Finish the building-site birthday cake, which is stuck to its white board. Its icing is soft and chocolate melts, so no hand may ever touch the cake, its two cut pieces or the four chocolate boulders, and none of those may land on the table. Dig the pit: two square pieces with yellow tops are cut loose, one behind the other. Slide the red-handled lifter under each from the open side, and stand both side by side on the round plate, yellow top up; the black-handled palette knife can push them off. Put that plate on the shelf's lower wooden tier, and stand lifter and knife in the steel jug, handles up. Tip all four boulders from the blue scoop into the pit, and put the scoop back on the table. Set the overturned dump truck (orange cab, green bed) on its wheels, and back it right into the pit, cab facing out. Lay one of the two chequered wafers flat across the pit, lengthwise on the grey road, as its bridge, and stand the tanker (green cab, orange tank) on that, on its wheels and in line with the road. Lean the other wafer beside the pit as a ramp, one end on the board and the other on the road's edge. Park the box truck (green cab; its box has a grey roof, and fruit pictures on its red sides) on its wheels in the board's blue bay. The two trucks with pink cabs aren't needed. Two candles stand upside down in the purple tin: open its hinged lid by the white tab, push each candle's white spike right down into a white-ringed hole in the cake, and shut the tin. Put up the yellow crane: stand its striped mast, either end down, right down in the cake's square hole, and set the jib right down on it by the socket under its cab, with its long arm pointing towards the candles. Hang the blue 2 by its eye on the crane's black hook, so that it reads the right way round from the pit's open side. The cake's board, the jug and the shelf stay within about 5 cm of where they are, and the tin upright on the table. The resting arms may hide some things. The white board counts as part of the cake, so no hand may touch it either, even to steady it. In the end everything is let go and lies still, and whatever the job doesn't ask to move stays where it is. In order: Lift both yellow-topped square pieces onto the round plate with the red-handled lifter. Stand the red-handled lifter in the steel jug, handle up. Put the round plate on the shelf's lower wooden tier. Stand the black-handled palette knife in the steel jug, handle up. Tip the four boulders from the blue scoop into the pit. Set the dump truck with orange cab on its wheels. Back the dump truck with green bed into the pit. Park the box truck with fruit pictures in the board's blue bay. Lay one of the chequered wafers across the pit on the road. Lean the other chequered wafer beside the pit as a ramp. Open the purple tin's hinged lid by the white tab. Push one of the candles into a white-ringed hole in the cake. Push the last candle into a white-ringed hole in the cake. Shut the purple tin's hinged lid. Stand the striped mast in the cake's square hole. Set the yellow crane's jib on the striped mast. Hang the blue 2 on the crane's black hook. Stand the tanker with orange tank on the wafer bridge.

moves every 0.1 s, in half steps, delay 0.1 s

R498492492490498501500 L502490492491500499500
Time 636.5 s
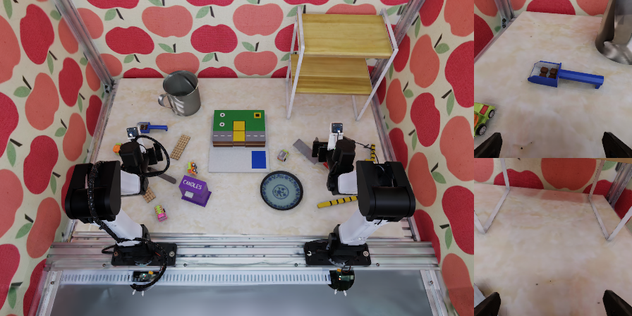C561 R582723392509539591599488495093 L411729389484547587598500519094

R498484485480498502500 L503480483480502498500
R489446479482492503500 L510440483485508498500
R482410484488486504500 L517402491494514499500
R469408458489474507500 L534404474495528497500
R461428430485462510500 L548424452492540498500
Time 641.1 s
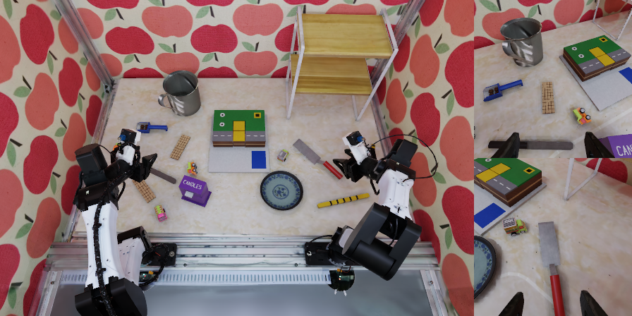C561 R583710365452559565579496562052 L430690359538548579590500457061

R500536493493482500500
R500528493495486501500
R498528492493488503500
R496532491491490506500
R495530490489492507500
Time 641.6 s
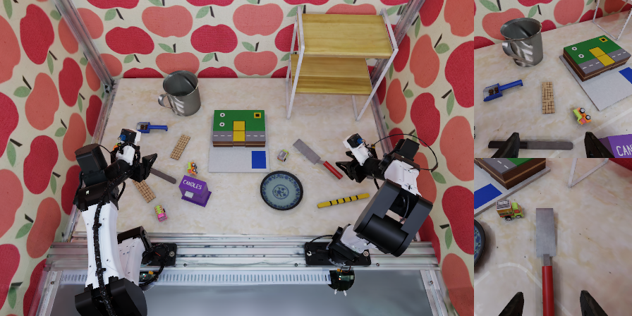C561 R586716366450562560573494568052 L430690359538548579590500457061

R493526489490494508500
R493524489490494508500
R494526487489494507500
R494526487489494507500
R490520485490496508500
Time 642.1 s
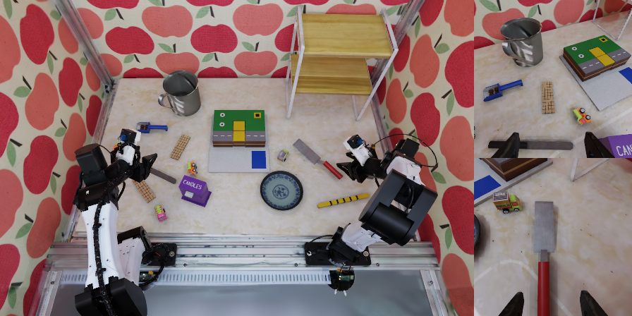C561 R588719367448564557571494571052 L430690359538548579590500457061

R489516484490498508500
R487514483490498508500
R484512483489498510500
R484512483489500510500
R484514483489500510500
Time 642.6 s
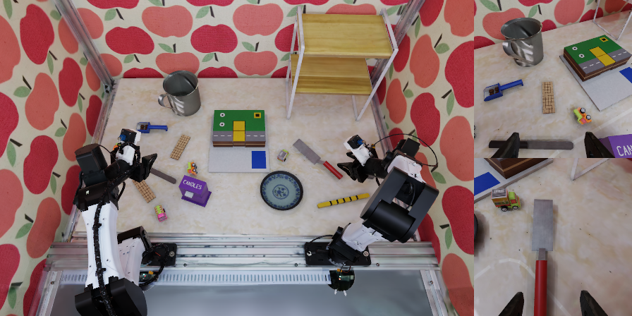C561 R589720367448564557570494571052 L430690359538548579590500457061

R486512485490500508500
R487510487491500506500
R490508489494500506500
R492506493
R494506494
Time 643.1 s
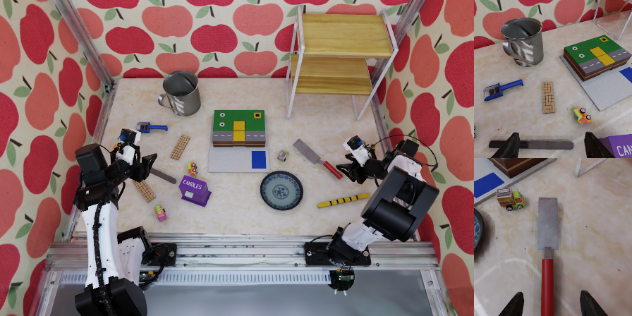C561 R588721366446564554570498571052 L430690359538548579590500457061

R495504497
R497502498
hold
hold
R496518514504502498500
R494538529508502495500
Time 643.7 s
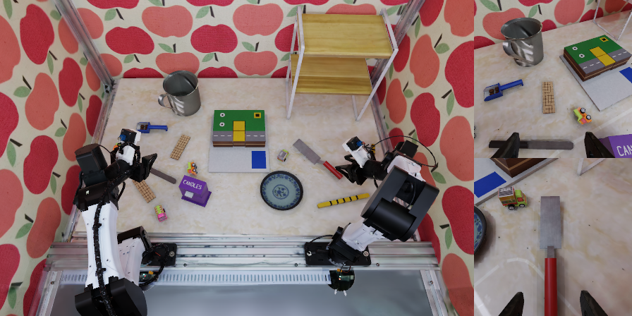C561 R587722365445564554570500571052 L430690359538548579590500457061

R488554535508502495500
R489552538509502494500
R496538537510504492500
R501530533510504492500
R505524531507504492500
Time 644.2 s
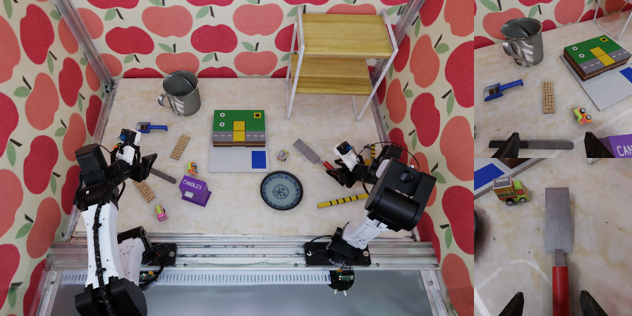C561 R582732367443563553570503572052 L430690359538548579590500457061

R504522524505502491500
R505520519505502491500
R506516518503502490500
R505516515502502492500
R505516515502500492500
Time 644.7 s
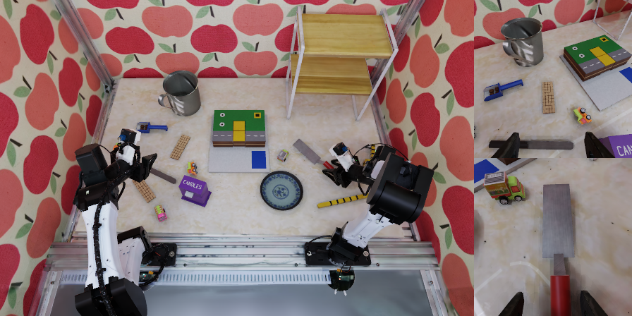C561 R580736369443563553570503572052 L430690359538548579590500457061

R504518512501500491500
R504516509501500491500
R505512510501502491500
R510508511501502491500
R513506510501502491500
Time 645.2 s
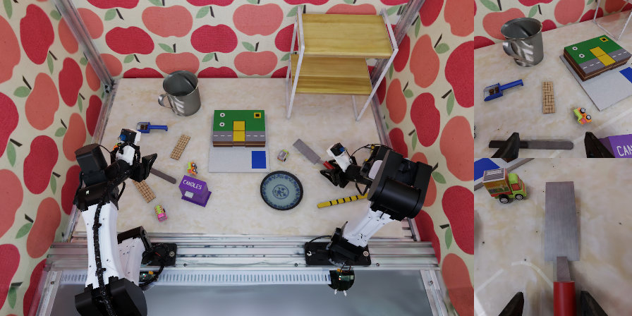C561 R579738369442563552569504573052 L430690359538548579590500457061

R513506510503502490500
R513504510503502490500
R513504510503502490500
R512504507501502491500
R509502505501502494500
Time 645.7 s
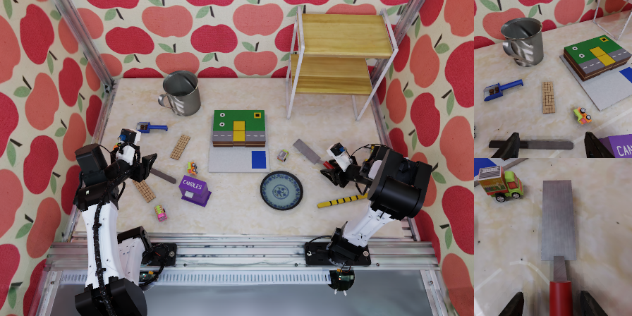C561 R579739370443563553569502572052 L430690359538548579590500457061

R504502505
R502500504
hold
hold
hold
